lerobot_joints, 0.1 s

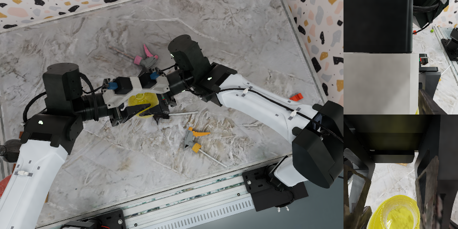R joints 30 106 71 -2 -59 -33, 321 49 180, -8 95 -31, 100 8 -1, 79. L joints -20 92 69 -26 55 42, 314 34 224, 5 -91 -42, -100 -6 1, 48. Camera 155 0 764, 17 -4 -98, -27 -96 0
{"right_j1.pos": 30.2, "right_j2.pos": 106.5, "right_j3.pos": 70.6, "right_j4.pos": -2.2, "right_j5.pos": -59.0, "right_j6.pos": -32.7, "right_grip.pos": 86, "left_j1.pos": -20.5, "left_j2.pos": 92.4, "left_j3.pos": 69.1, "left_j4.pos": -25.7, "left_j5.pos": 55.4, "left_j6.pos": 42.2, "left_grip.pos": 52}

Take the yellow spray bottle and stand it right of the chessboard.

{"right_j1.pos": 30.2, "right_j2.pos": 106.3, "right_j3.pos": 70.5, "right_j4.pos": -1.9, "right_j5.pos": -58.8, "right_j6.pos": -32.4, "right_grip.pos": 81, "left_j1.pos": -20.6, "left_j2.pos": 93.6, "left_j3.pos": 69.2, "left_j4.pos": -25.2, "left_j5.pos": 53.5, "left_j6.pos": 42.2, "left_grip.pos": 37}
